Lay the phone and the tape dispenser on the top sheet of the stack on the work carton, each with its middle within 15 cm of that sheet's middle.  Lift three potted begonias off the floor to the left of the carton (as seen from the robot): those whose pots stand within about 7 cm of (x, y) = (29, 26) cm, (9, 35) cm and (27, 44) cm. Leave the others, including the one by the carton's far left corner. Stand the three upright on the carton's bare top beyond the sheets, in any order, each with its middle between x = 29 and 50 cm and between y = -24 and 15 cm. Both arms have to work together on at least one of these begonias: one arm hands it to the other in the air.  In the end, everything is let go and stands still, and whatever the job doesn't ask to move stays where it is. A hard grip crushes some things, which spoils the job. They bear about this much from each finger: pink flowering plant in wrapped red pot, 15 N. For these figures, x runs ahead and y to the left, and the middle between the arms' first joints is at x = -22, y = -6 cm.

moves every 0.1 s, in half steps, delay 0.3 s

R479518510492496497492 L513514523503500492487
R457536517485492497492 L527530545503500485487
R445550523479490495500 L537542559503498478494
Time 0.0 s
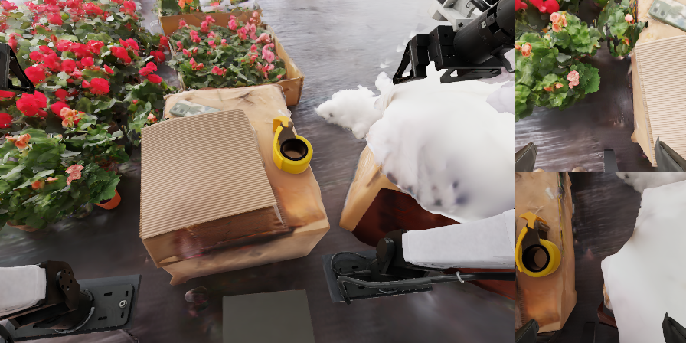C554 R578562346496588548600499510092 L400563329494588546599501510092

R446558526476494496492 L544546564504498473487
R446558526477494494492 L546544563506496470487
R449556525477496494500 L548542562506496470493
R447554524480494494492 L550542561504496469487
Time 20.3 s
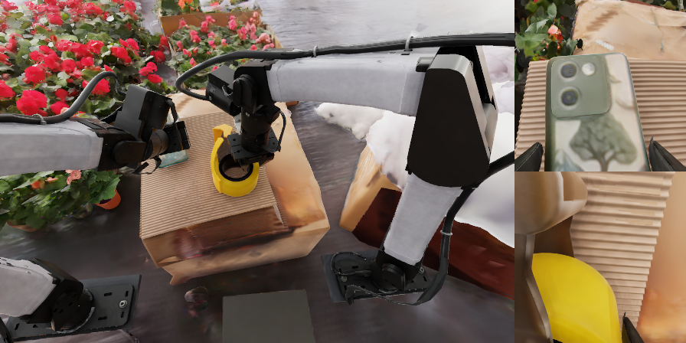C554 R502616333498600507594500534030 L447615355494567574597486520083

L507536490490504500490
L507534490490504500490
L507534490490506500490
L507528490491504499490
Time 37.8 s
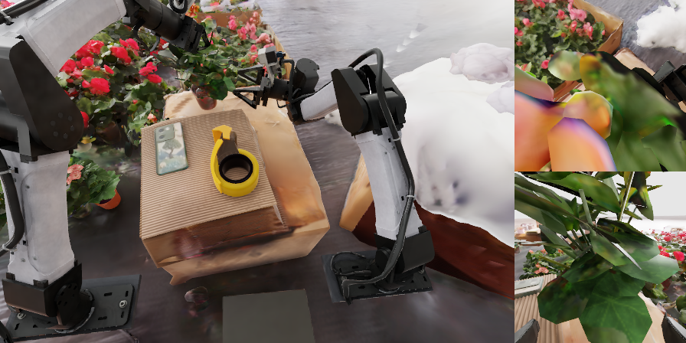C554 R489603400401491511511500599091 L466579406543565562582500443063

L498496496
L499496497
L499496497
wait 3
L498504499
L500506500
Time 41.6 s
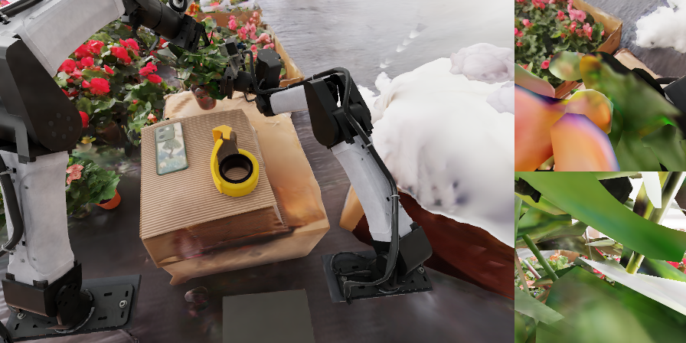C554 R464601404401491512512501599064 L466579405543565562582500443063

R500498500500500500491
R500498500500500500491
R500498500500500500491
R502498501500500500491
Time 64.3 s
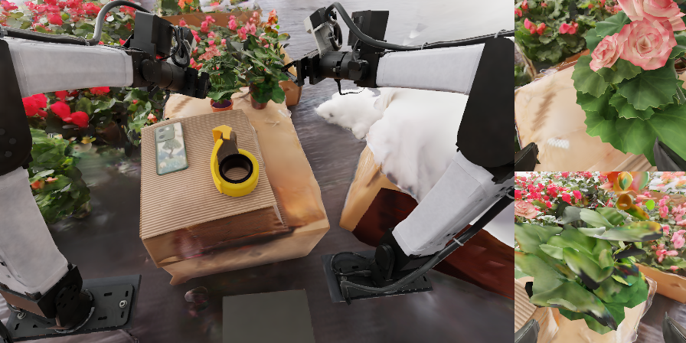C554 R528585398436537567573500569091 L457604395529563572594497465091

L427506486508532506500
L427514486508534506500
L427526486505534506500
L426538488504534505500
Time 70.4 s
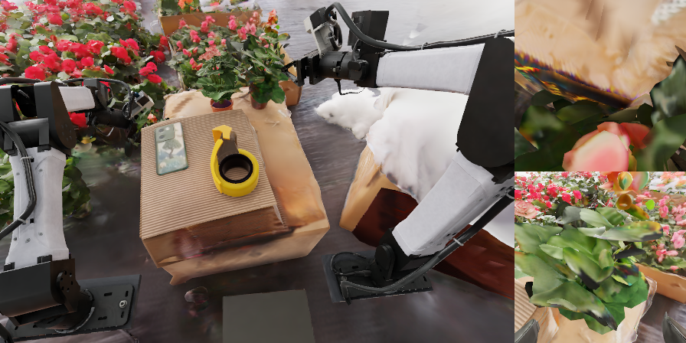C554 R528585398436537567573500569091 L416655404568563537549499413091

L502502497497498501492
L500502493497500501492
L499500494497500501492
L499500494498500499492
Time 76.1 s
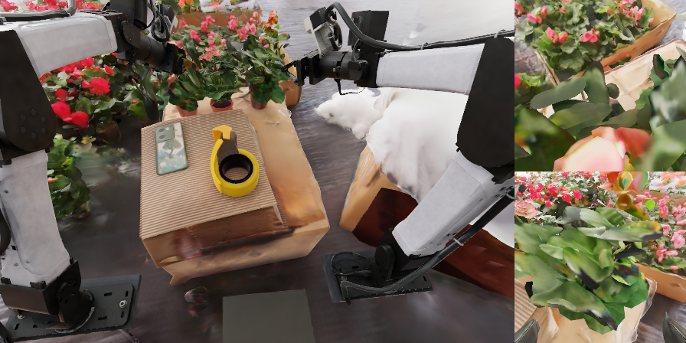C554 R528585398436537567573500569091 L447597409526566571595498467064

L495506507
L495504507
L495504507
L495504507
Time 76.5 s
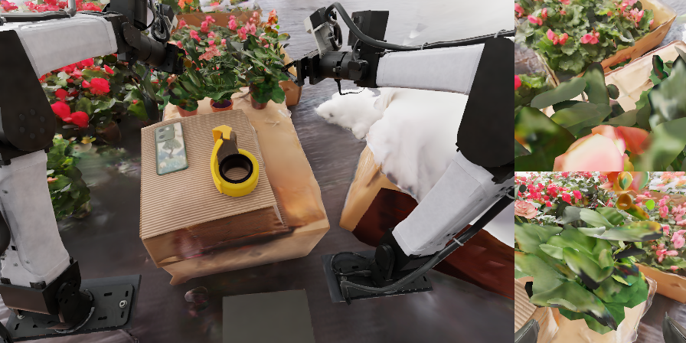C554 R528585398436537567573500569091 L447597409526565571595498468065

L497504505
L497504505
L497504505
L497506505
L498504503
L501504503
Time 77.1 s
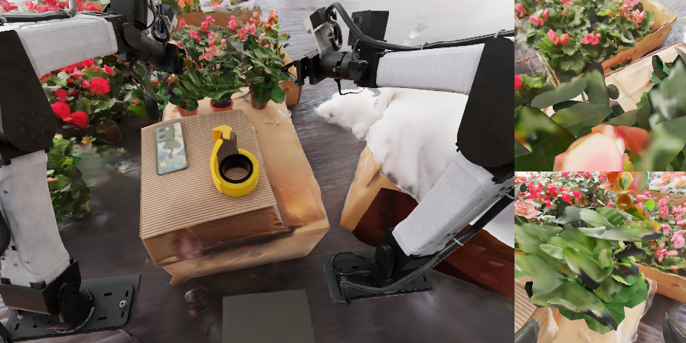C554 R528585398436537567573500569091 L447597410525565572595498469065

L501504503
L501504503
L502504501
L502504501
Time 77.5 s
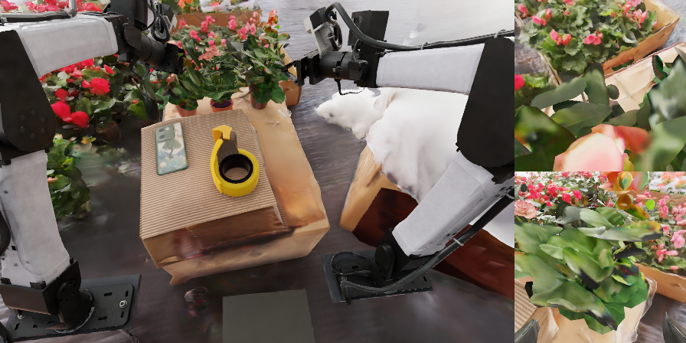C554 R528585398436537567573500569091 L446597410524565572595499469065

L502504501
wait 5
L500502500499500502527
L500502500499500502527
L501496498500502500515
L502486497
L494460474
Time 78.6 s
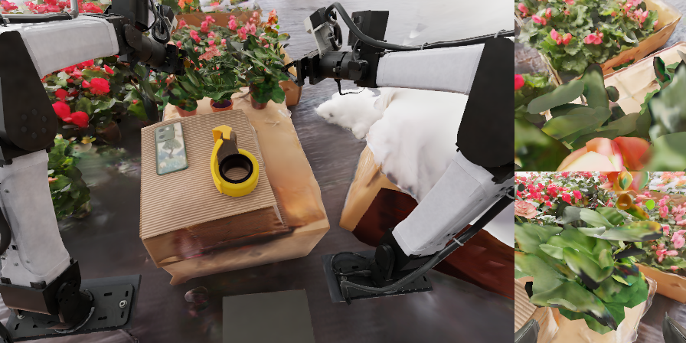C554 R528585398436537567573500569091 L446598410523565572595499470083

L486440449
L480420426
L478396419508502498500
L473388419511500498500
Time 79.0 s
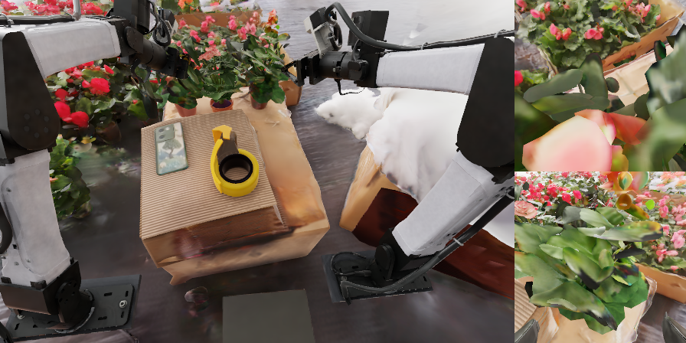C554 R528585398436537567573500569091 L446600409523567570595500470090

L472398418509500497500
L473410416505502496500
L474418417505502496500
L483438443505502496500
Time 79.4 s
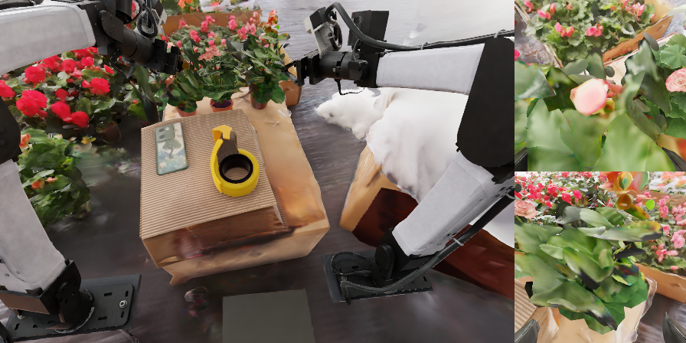C554 R528585398436537567573500569091 L442586396522567571595501470090

L492460466505502496500
L498480482
L499490484
L499488484
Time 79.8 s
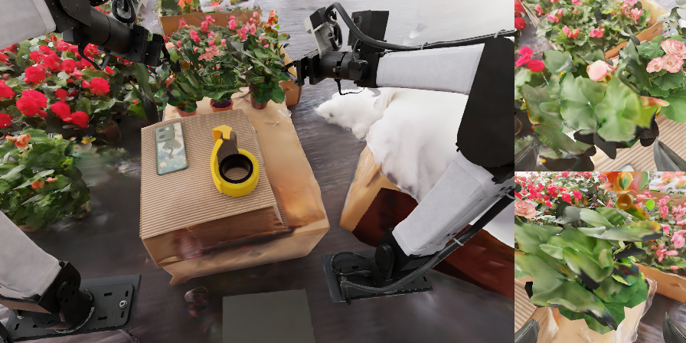C554 R528585398436537567573500569091 L439578388522566572595501470090

L499488484
L497486486
L500484490
L499490494
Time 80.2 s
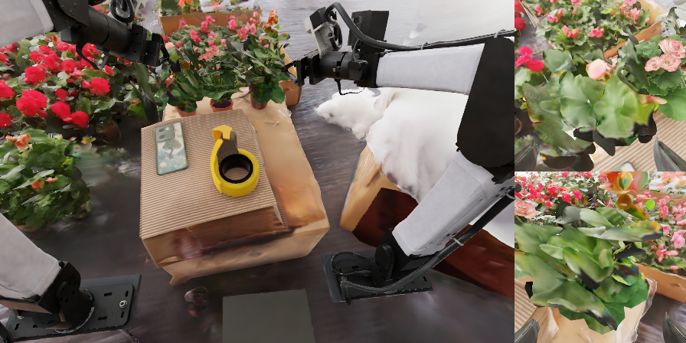C554 R528585398436537567573500569091 L439578387522567571595500470090

hold
hold
hold
hold
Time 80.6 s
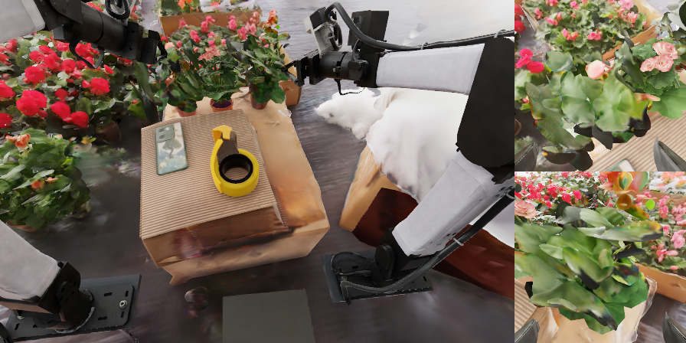C554 R528585398436537567573500569091 L439575386524565572595500469090

hold
hold
hold
hold
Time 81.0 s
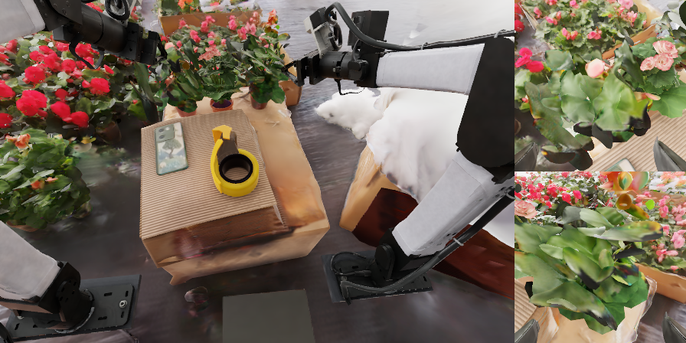C554 R528585398436537567573500569091 L439576386524565572595499469090

hold
hold
hold
hold
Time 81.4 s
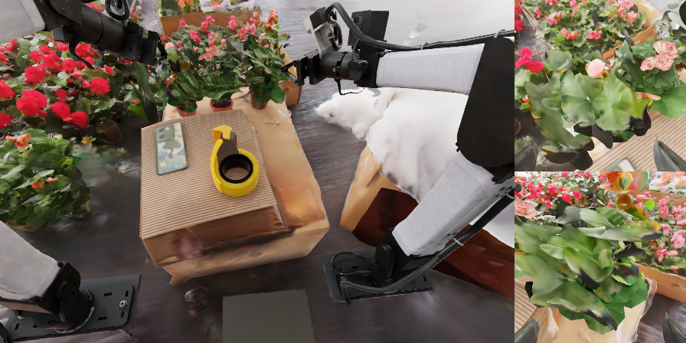C554 R528585398436537567573500569091 L439576386524565572595499469090

hold
hold
hold
hold
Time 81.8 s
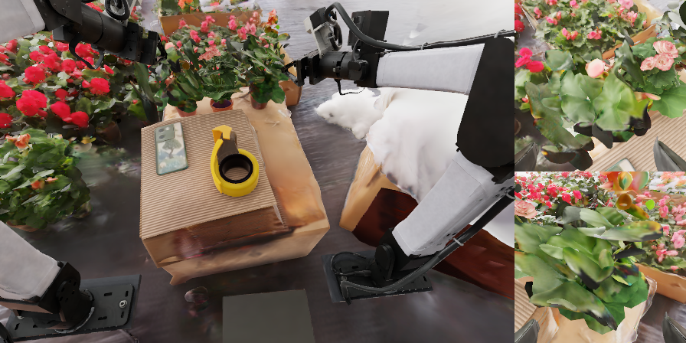C554 R528585398436537567573500569091 L439576386524565572595499469090

done
